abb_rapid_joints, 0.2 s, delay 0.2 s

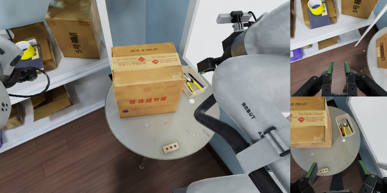R joints -4 -62 -7 -160 -3 127 -4, 352 -289 398, 47 -1 -88, -2 -100 0, 91. L joints 6 -41 7 -159 2 154 10, 449 315 360, 57 6 -82, 5 -100 -4, 30. Camera 8 2 838, 54 -11 -84, -18 -98 1
T_ROB_R: MoveAbsJ [-3.6,-61.8,-6.9,-160.2,-3.2,126.7,-4.1], vmax, fine, tool0;
T_ROB_R: g_MoveTo 90.8;
T_ROB_L: MoveAbsJ [5.9,-41.0,6.5,-159.4,1.9,153.5,10.1], vmax, fine, tool0;
T_ROB_L: g_MoveTo 30.3;

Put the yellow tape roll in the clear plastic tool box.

T_ROB_L: MoveAbsJ [5.8,-26.2,7.1,-153.0,1.3,165.1,8.2], vmax, fine, tool0;
T_ROB_L: g_MoveTo 30.1;
